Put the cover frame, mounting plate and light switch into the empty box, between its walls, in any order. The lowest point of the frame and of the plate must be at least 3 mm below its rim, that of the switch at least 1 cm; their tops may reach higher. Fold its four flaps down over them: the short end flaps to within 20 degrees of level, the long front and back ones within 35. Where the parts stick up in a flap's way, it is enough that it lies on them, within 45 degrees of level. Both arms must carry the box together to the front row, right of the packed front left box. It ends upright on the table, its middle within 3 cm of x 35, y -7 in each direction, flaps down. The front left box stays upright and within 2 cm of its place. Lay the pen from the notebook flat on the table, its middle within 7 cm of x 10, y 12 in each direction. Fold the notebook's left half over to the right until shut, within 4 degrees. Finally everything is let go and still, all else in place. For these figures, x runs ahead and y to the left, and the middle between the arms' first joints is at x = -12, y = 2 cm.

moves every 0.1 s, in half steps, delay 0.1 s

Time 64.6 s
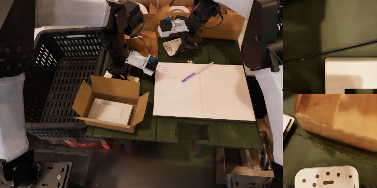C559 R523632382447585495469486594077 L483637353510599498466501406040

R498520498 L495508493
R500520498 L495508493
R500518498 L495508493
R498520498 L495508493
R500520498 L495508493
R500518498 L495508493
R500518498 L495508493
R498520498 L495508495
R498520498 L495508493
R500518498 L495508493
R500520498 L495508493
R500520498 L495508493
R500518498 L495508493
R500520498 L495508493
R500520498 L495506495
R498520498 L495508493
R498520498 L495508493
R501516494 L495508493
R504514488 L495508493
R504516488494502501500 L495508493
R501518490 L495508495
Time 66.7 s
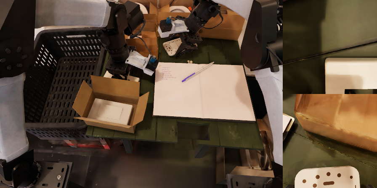C559 R524634381448585493468488594077 L483637353510599498466501406040

R500506498 L495506495
L495506493
L495506493
L495506495
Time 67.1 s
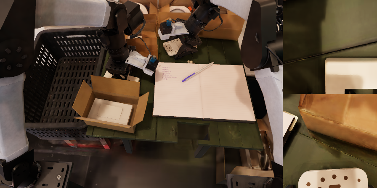C559 R524634381447585493469489594077 L483637353510599498466501406040

L495508493
L495508493
L495508493
L495506493
L495506495
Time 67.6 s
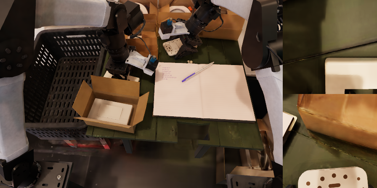C559 R524634381446584493470489595077 L483637353510599498466501406040

L495508493
L495508493
L495506495
L495506495
L495508493
L495508493
R502502498500500500494 L495506493498500502494
R502502500500500500494 L495508495498500502494
R502502500500500500488 L495506493496500501488
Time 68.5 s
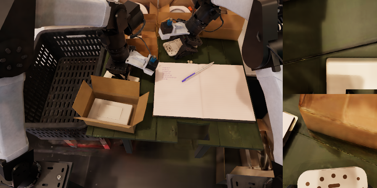C559 R524635380446584493470489595072 L483637354510599498467502406035

R500500502502500500488 L495506493496502501488
R499500504502500500488 L495506493496502501488
R498500504502500500488 L495506491496502501488
R499500504502500500494 L495506491496502501488
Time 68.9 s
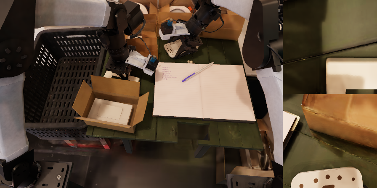C559 R524635380446584492470489595066 L483637354510599498467502406018

R499500504502500500494 L495506491496502501490
R499500504502500500494 L495506491496502501491
R499500504502500500504 L495506491496502501495
R499500504 L495506491496502501495
